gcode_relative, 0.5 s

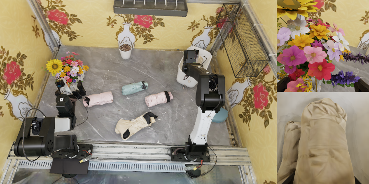R 506 -374 85, 55 -48 -69, -44 -86 25, 66. L 322 341 144, 98 17 -11, 19 -96 20, 91. Camera -191 -14 927, 52 -1 -85, 2 -100 3

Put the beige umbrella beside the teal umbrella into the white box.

T1 G91 G1 X0.0 Y0.1 Z0.4 A-0.2 B-0.2 C0.2 S82.1
